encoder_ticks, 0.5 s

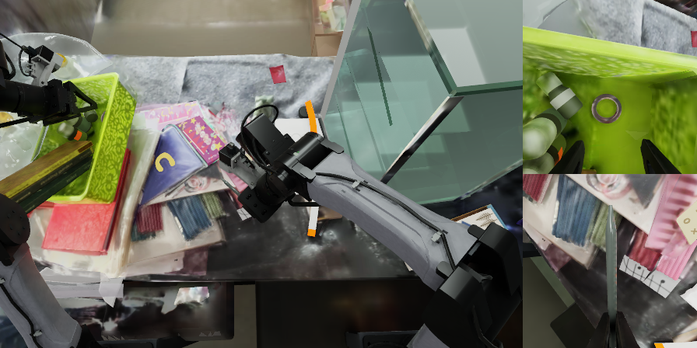R joints 42 109 91 -57 -14 -4, 284 2 128, 2 36 -93, 74 -64 -23, 7. L joints 17 133 129 -71 33 9, 511 374 151, 36 -45 -81, -3 -88 47, 53. Camera 74 -8 773, 40 -1 -92, -3 -100 0
2521,3283,3085,1402,1887,2002,7,2241,3564,3520,1246,2424,2149,53

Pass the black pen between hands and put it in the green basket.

2489,3482,3461,1311,1784,2093,0,2167,3262,3218,1495,2497,1816,54
